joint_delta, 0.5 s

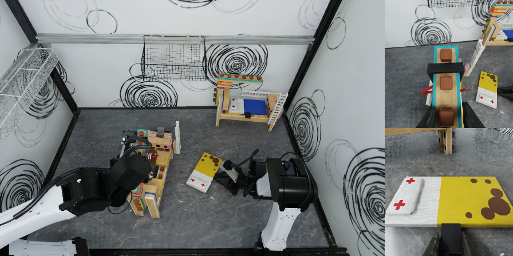R joints -2 108 27 33 -53 -41, 318 -185 16, 43 78 -45, 87 -49 -1, 24. L joints -64 68 73 -50 -48 -37, 237 101 322, 88 -10 -47, -12 -99 -1, 31. Camera -131 -49 897, 64 -2 -77, -1 -100 1

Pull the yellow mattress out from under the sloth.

R501505502500502487530 L500500500500500500469
